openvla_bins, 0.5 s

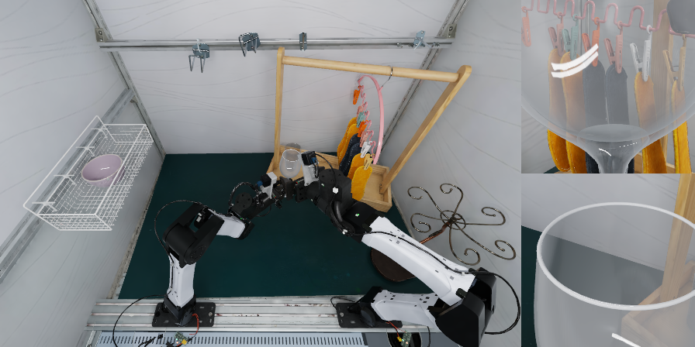R 109 2 709, -45 -47 76, 89 -36 30, 91. L 103 29 796, 81 -59 9, 52 63 -58, 6. Camera 866, -1 -66 -75

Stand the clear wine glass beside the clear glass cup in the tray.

121 120 139 128 128 128 255 128 128 128 128 128 128 0
